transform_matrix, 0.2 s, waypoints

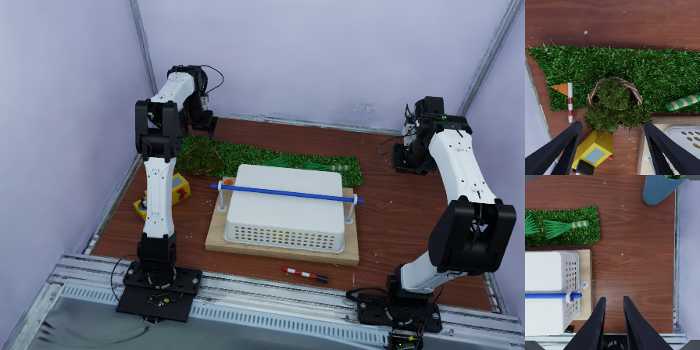R 291 -294 227, 44 1 -90, 0 -100 0, 26. L 460 321 131, 17 0 -99, 1 -100 1, 84. Camera -440 -13 882, 70 9 -71, 15 -99 1
right matrix: 0.898 0.003 0.439 0.291 0.000 -1.000 0.005 -0.294 0.439 -0.005 -0.898 0.227; gripper: 0.026
left matrix: 0.986 0.008 0.168 0.460 0.009 -1.000 -0.004 0.321 0.168 0.005 -0.986 0.131; gripper: 0.084

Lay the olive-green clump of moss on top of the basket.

right matrix: 0.902 0.004 0.433 0.293 0.002 -1.000 0.005 -0.293 0.433 -0.003 -0.902 0.225
